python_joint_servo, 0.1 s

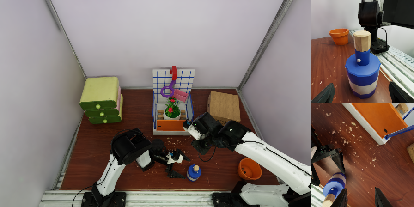R joints 45 71 67 -63 9 -3, 209 -130 194, 33 14 -93, 70 -70 14, 39. L joints -50 126 36 75 61 15, 137 -84 59, -36 -92 -13, -93 37 -3, 83. Camera -117 54 883, 63 2 -78, 1 -100 -1
right.servo_j([0.783, 1.245, 1.173, -1.098, 0.149, -0.054])
right.gripper.move(0.039)
left.servo_j([-0.870, 2.195, 0.635, 1.316, 1.057, 0.255])
left.gripper.move(0.083)

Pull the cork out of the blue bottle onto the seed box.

right.servo_j([0.850, 1.196, 1.197, -1.219, 0.083, -0.147])
left.servo_j([-0.872, 2.219, 0.626, 1.341, 1.046, 0.233])
left.gripper.move(0.084)
